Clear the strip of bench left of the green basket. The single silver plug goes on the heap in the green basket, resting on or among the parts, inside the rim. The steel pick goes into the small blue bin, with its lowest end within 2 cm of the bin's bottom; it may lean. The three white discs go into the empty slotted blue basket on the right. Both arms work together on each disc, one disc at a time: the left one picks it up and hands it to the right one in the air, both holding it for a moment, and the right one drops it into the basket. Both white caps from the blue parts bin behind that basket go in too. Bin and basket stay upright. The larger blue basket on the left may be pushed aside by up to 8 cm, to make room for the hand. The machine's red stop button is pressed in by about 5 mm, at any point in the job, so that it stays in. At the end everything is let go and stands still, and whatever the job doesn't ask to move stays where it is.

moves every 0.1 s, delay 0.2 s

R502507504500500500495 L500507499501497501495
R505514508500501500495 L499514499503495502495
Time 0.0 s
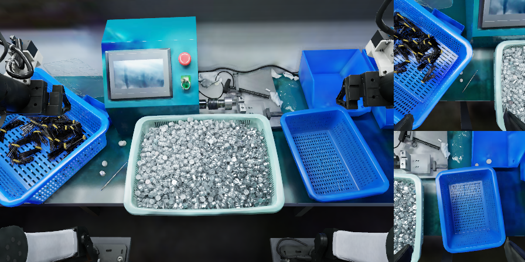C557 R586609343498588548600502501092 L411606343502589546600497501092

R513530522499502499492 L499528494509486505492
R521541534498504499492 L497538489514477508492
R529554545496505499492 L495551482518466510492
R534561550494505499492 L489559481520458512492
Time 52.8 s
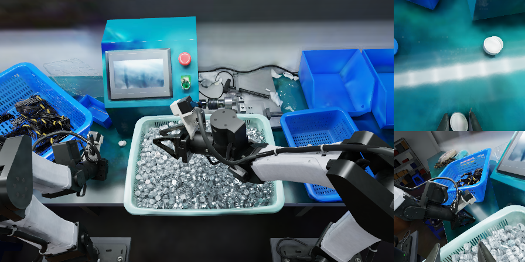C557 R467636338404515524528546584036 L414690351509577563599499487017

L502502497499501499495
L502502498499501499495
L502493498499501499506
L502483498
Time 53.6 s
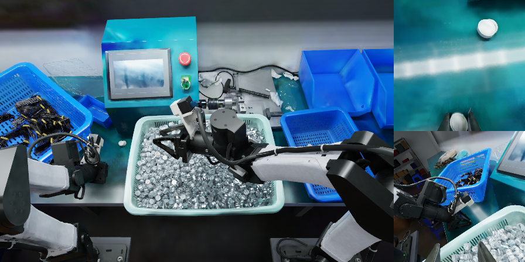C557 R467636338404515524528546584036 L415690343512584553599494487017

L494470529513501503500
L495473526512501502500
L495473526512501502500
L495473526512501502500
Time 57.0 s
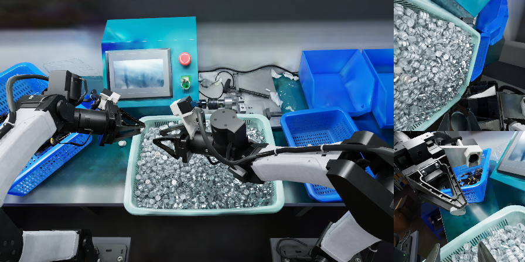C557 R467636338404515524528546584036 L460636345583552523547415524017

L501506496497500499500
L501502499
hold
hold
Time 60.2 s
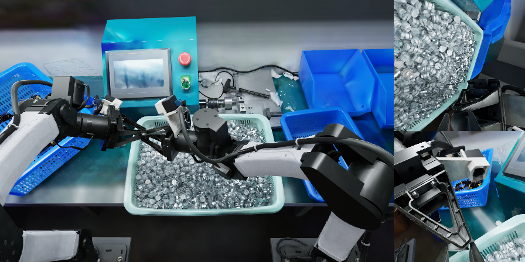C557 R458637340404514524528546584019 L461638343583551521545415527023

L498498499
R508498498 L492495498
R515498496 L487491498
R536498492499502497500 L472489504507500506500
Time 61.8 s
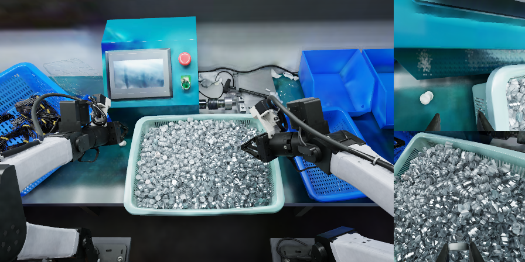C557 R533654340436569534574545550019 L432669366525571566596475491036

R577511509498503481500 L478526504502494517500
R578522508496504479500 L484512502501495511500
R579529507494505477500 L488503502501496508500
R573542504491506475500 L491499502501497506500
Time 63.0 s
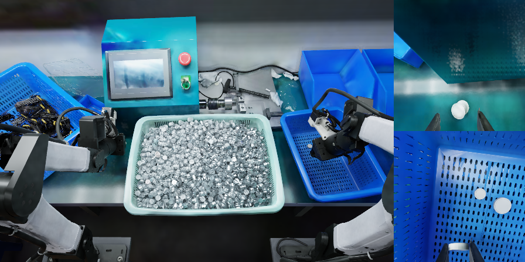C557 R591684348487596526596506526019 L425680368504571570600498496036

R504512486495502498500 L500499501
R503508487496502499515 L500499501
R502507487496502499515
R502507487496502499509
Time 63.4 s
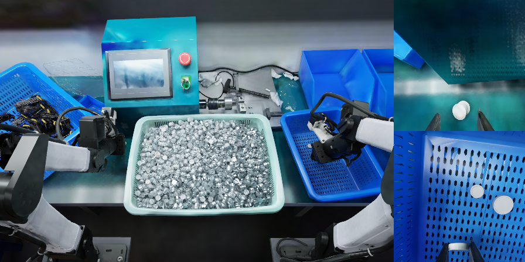C557 R592687347490596524597504525025 L425679368504571570600498496036

R502507487496502499500
R502505491497501499500
R501503494
R500501497
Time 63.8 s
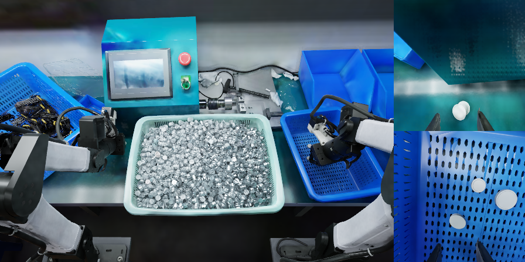C557 R592688345491597522597504524033 L425679368504571570600498496036

R500501498
hold
hold
R498493500501500501500 L502506501
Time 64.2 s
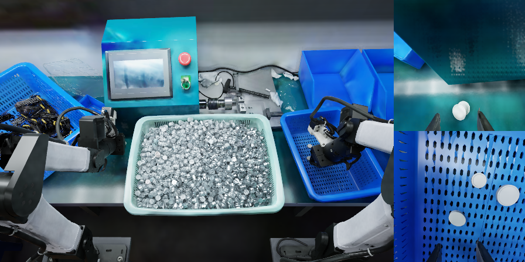C557 R592689344491597521597504524033 L425679368504571570600498496036

R497485500501499502500 L502512502
R489466501505497507500 L502521501
R482445507510494511500 L503525498496500500500
R468428515517490517500 L502521498496500500500
R455421520522488521500 L502514500
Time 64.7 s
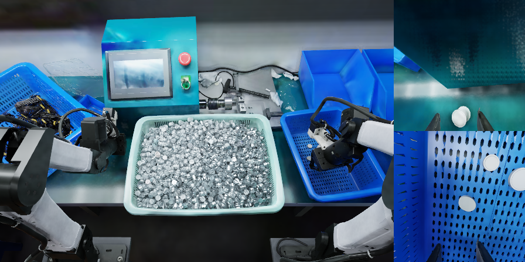C557 R589684338485598515596511524033 L426684369504570571600499496036

R438430516522486524500 L501507502
R424439512521486525500 L501507501
R413451507519486526500 L501506501
R409459501515488527500 L501505501
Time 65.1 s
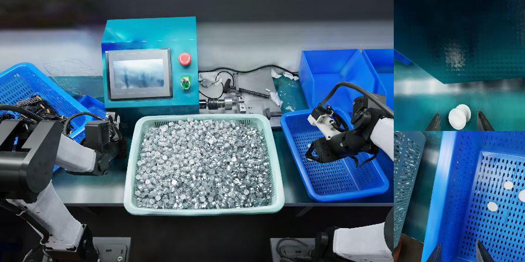C557 R574664341465589529589523539033 L426687369504571570600499496036

R408468493511489527500 L501502501500499499495
R409472489507490527500 L501500502500499499495
R410473487505491526500 L501501501500499499495
R412474486503491526500 L501501501500499499495
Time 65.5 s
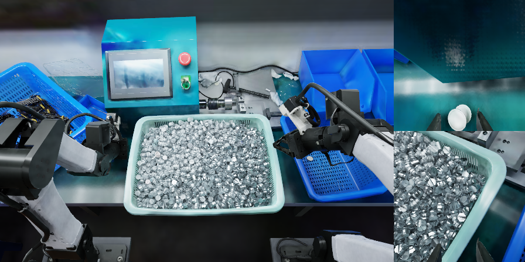C557 R544654344441571538575531558033 L426688369504572570600499496032

R415477484502491525500 L501501501500499499495
R418479483500491524500 L500501501500500500495
R419482484499491522500 L500500501500500500495
R421487486499491520500 L500499502501500500495
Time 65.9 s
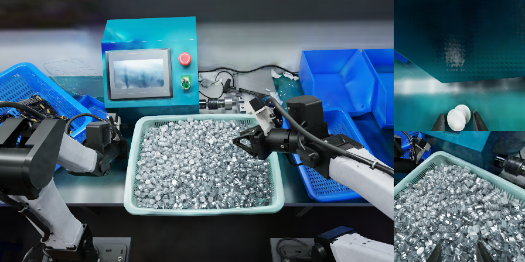C557 R513643342419546537556538574033 L426689368504572569600498496026

R423491489499492519500 L500498502501500500495
R425493491500493517500 L500499501500500500495
R435496496499495513500 L500499501500500500495
R443491502500496511500 L500499502500500500495
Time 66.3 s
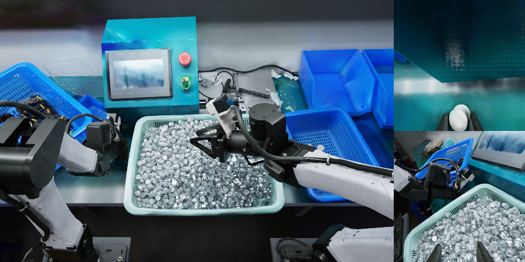C557 R485638337407524527535543583033 L426689368504572570600498496019

R458483508501499509500 L500499502500500500495
R469484507501500506500 L500499502500500500495
R481485505501501504500 L500499502500500500508
R487484504502500504500 L500498502
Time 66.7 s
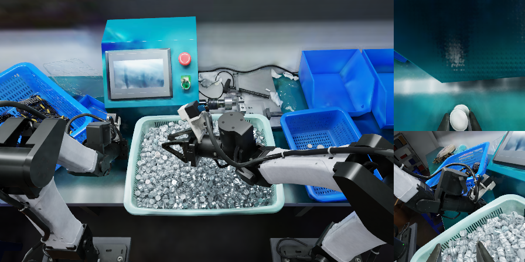C557 R471640337404518523529546584033 L426689368504572570600498496018

R490484503502500504500 L500498502
R490485502502500504500 L500498502
R491486502502500504500 L500489502
R491485501502499504500 L500480501
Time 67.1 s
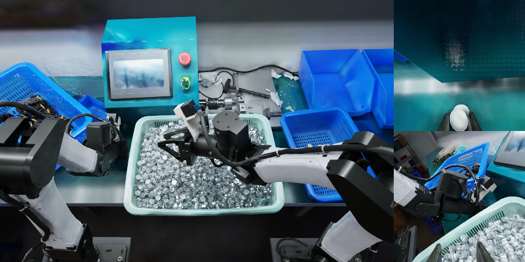C557 R470639337405518524529546584033 L426689368504572570600498496018

R493489501 L500472502503500500500
R496493500 L500464504506500500500
R498498499 L500471505506500500500
L500481504505500500500
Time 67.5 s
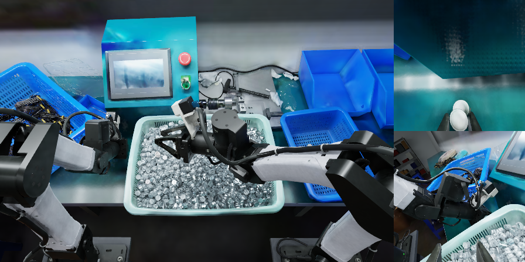C557 R468636338404514524528546584033 L426684367504574567600498496018

L500490502503500500500
L500492501
L500492501
L500492501
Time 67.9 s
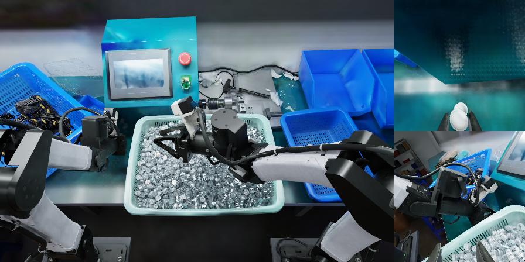C557 R467636338404514524527546584033 L426681368504572569600498496018

L500493501
L500497500
hold
hold
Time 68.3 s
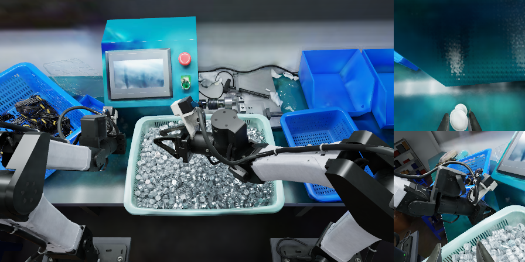C557 R467636338404514524527546584033 L426679369504571571600498496018

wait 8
L501494497499500498500
L502487495498500496500
L510469489492500486500
L518453487488500476500
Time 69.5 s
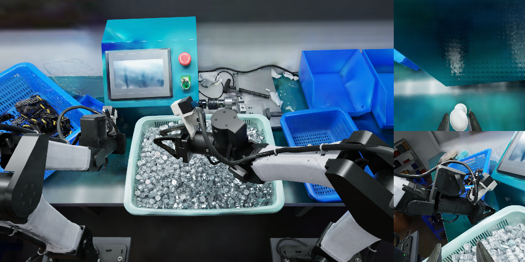C557 R467636338404514524527546584033 L426678367504572569600498496018

L528431491488499464500
L534420493488497456500
L541421487485498452500
L547424482483498449500
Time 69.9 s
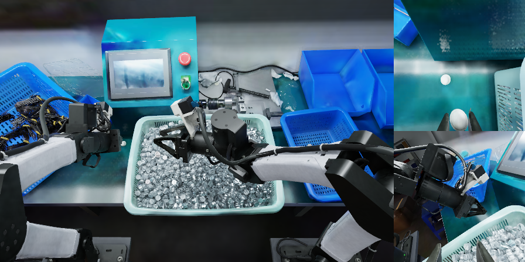C557 R467636338404514524527546584033 L431664358523582552596472502018

L551429481482499449500
L552433479481498449500
L551446479483499455500
L549456478486499461500
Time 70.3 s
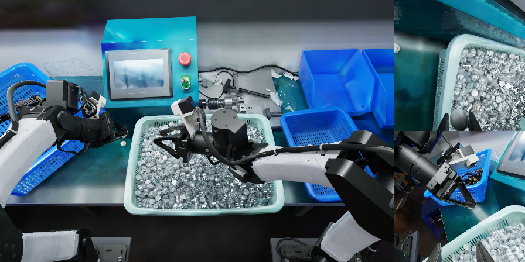C557 R467636338404514524527546584033 L445647350558573536573433516018

L540470482489499472500
L532485482491500481500
L518498486490500489500
L509502491491500493500
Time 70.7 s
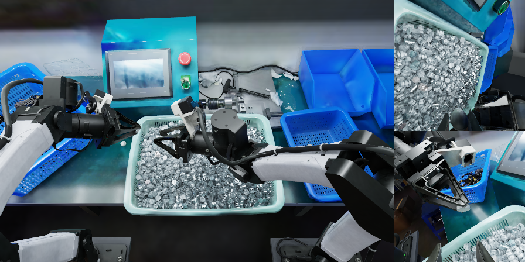C557 R467636338404514524527546584033 L458637345576555534551416521018

L504502495494500495500
L504502495495501496500
L504503495496501496500
L504503495496502496500
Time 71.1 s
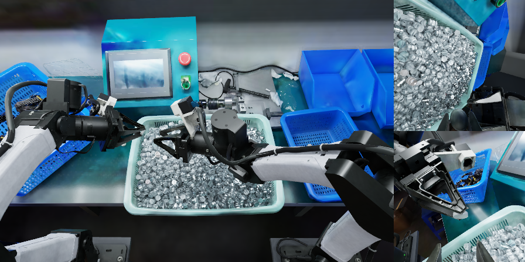C557 R467636338404514524527546584033 L459637344577554533548416525018

L503502496497501497500
L502501498498501498500
L501502499
L500503500
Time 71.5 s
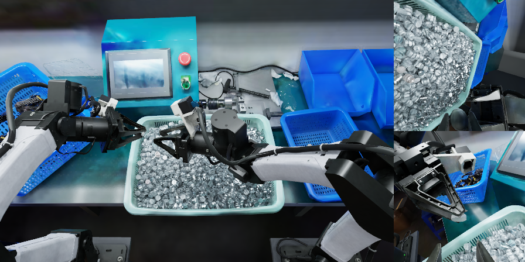C557 R467636338404514524527546584033 L460637343579552531546415527018

L500503500
L500503500
L499502500
hold
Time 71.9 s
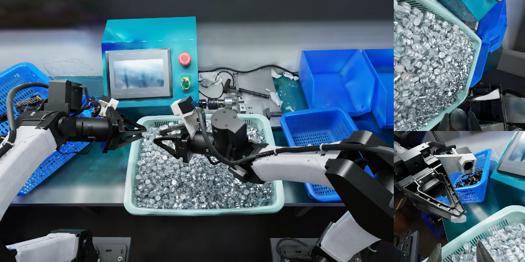C557 R467636338404514524527546584033 L460637343580552530545415527018

hold
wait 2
R494501502
R488502504
R481503505
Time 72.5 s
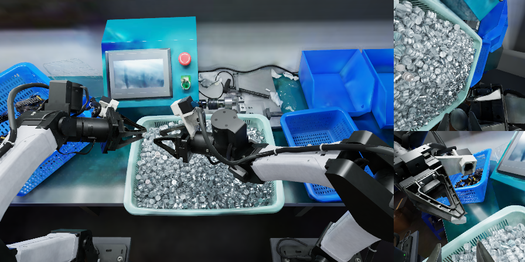C557 R467636338404514523527546585033 L460637343580552530545415528018

R479503506
R482502507
R487502507
R493501505
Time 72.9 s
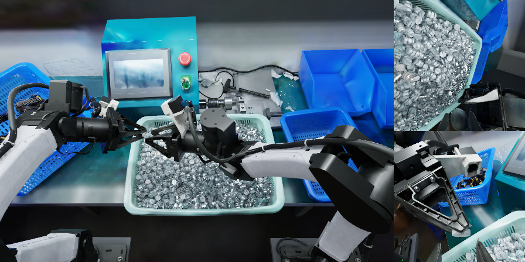C557 R460637339403514522526546585033 L460637343580552530545415528018

R497501503
R499500502
R500500502
R500501502499502499495
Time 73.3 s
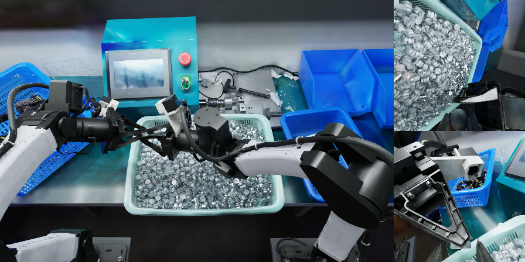C557 R458637340403514522526545585033 L460637343580552530545415527018

R500501502499502499495
R500501501499501499492
R501501501499501500492
R501500500500500500492
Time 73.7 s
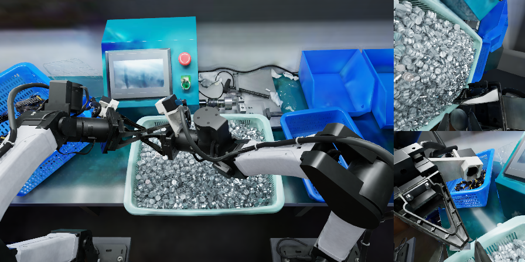C557 R458637340404514523527545585027 L460637343580552530545415527018

R501501500500500500492
R500501499500500500492
R500501499500500500492
R500500499500500500495
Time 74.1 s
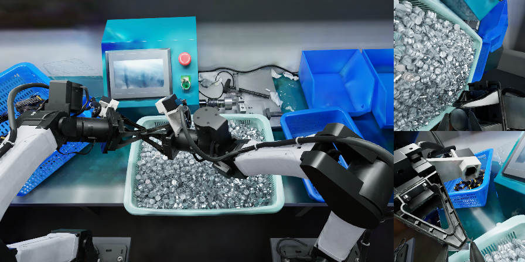C557 R458637341404514524528546584020 L460637343580552530545415527018

R500501499500500500495
R500500499500500500506
hold
hold
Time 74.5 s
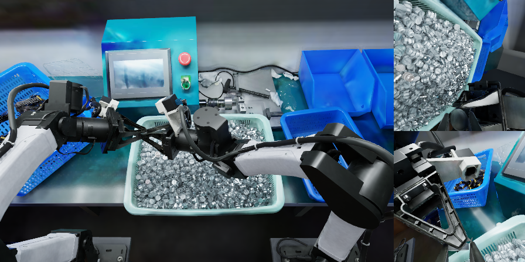C557 R458637341404514524528546584020 L460637343580552530545415527018

hold
R500500499500500500508 L500500500500500500515
R500501499 L499499500500500500515
R501501500 L499499500500500500508
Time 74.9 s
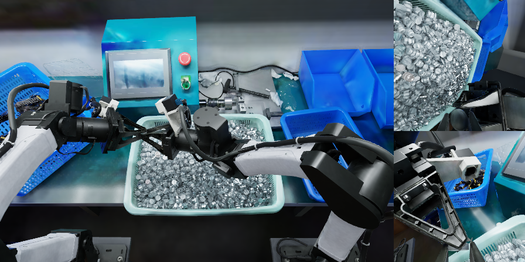C557 R458637340404514524528546584020 L460637343580552530545415527024

R502501501 L499498500
R509500499 L493494498
R517499498 L487491497
R540500494498502496500 L474488501506500505500
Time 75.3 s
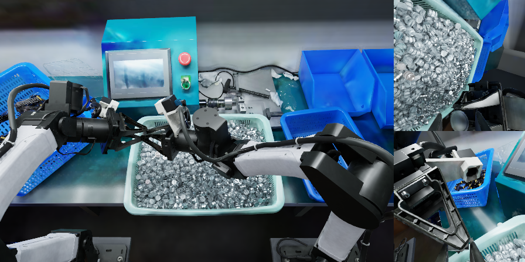C557 R458637340404514523527546585020 L460638341580554528546416530032

R559495493498503494500 L465485506512501509500
R576496497496506490500 L462499517520502519506
R582501499495507487500 L462516525524502528506
R585509500494507485500 L461537534525501537500
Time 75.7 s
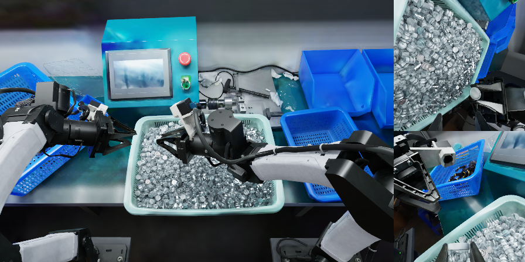C557 R475640339407525528537549579020 L450638341575559531551419529035

R584511500495507485500 L458555536523498542500
R583513500496505485500 L458571534519496544500
R581514500497504485500 L460578533516495545500
R580515500497503485500 L463579531515494545500
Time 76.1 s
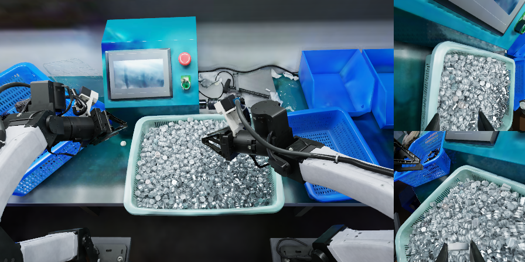C557 R506646341420548536558549565020 L439648356550569553579439504037

R579513500498502485500 L466578528514493545500
R577509504500501485500 L470570519511493539500
R575503509502500485500 L473562511507493533500
R575506512502500484500 L477544503503493524500
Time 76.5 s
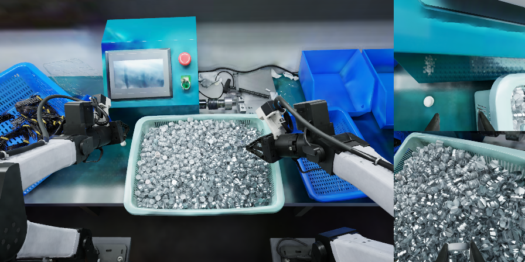C557 R538656340437569535575545548020 L432670369519569570597476496037

R577513511500501482500 L483531498500495516500
R580520510497502480500 L488525493496496509500
R582524510495503478500 L492524488494497505500
R580532509493504476500 L494524486492498503500
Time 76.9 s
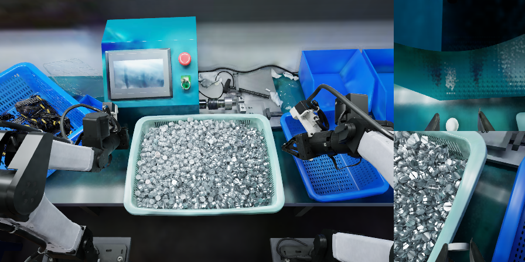C557 R564662343452581535586535538020 L428675373504563578600496499037

R578538506490505476500 L495524486492498501500
R568540504490504478500 L496523486492498501500
R559539504490504480500 L497523486491498501500
R543533502492503484500 L497523486491498501500
